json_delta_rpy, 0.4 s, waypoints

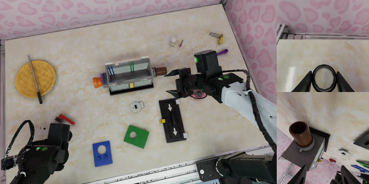R 354 -163 98, 34 61 -72, -91 2 -41, 59. L 197 401 78, 16 82 -55, 99 -9 14, 41. Camera 156 3 767, 27 -6 -96, -21 -98 0

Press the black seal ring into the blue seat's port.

{"right": {"position": {"x": -26.0, "y": 5.0, "z": 21.9}, "rotation": {"roll": 4.5, "pitch": 9.7, "yaw": 1.8}}, "left": {"position": {"x": 30.0, "y": -45.2, "z": 12.9}, "rotation": {"roll": -5.9, "pitch": -5.0, "yaw": -6.3}, "grip": 0.32}}
